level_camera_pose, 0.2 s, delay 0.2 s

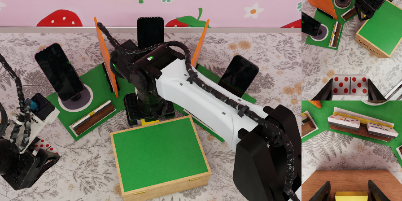R -10 676 372, -6 99 14, 97 3 23, 62. L -204 545 227, 37 82 44, 77 0 -64, 53. Camera 759, 0 85 53, 100 0 0
R497669343494599514597503523062 L449636307537582544577500436053

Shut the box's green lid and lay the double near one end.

R504652342486596526595506530062 L449636307537582544577500436042
